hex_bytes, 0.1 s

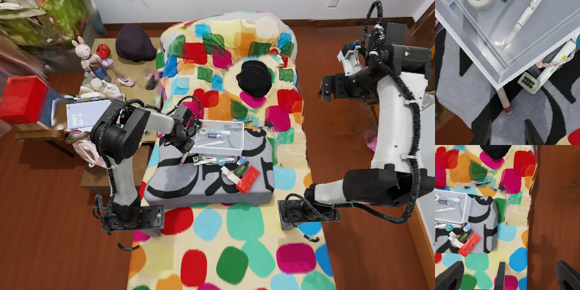R 354 522 462, -3 88 47, 100 0 6, 94. L -141 883 475, 13 98 16, 74 2 -67, 33. Camera 996, 0 88 48, 100 0 0

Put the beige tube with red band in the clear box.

80080080080080080000079A7EC87E81780372CA98
